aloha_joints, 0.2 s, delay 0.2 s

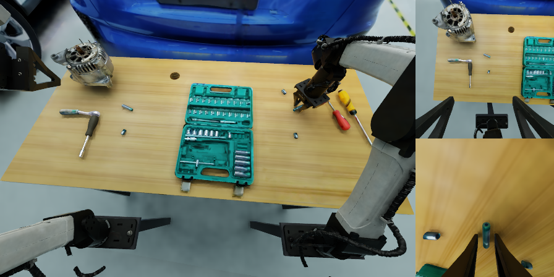R joints -3 131 103 -60 0 58, 443 -335 16, 3 0 -100, -88 -48 -2, 28. L joints 12 78 99 -84 6 11, 281 354 309, 47 -1 -88, -1 -100 1, 94. Camera 56 -3 548, 42 3 -91, 3 -100 -1
[0.218, 1.365, 1.724, -1.458, 0.109, 0.200, 1.00, -0.055, 2.282, 1.789, -1.050, 0.001, 1.014, 0.30]

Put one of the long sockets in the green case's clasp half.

[0.218, 1.365, 1.724, -1.458, 0.109, 0.200, 1.00, -0.060, 2.303, 1.758, -1.012, -0.004, 1.001, 0.28]
